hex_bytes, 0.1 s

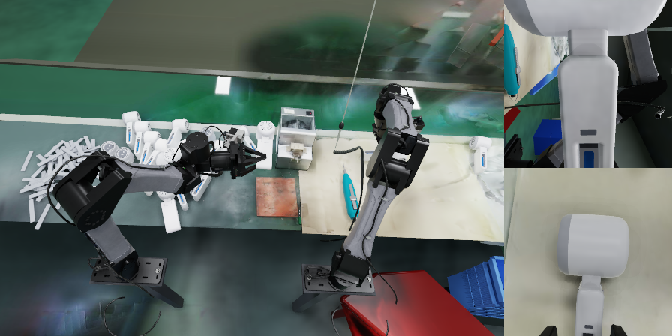R 513 769 607, 47 88 2, 6 -1 -100, 36. L 42 632 442, 100 2 9, 2 -100 3, 21. Camera 851, 2 84 55, 100 -2 0

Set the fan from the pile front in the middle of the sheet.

8018017458777C282B8FA7FF7FE7FC800800800FFF
